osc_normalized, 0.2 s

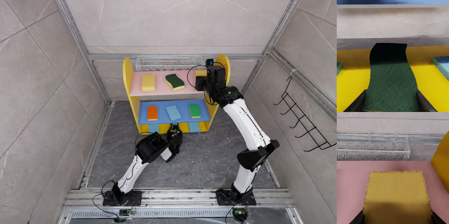R 493 -130 434, 94 5 -34, 6 -100 1, 61. L 430 14 42, 99 -2 -15, -2 -100 -1, 57. Camera -120 61 888, 64 0 -77, 0 -100 0

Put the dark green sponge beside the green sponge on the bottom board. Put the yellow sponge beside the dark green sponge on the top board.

[-0.002, -0.002, 0.000, 0.000, 0.000, 0.000, -0.29, 0.006, -0.001, 0.002, -0.003, -0.005, -0.005, -0.20]
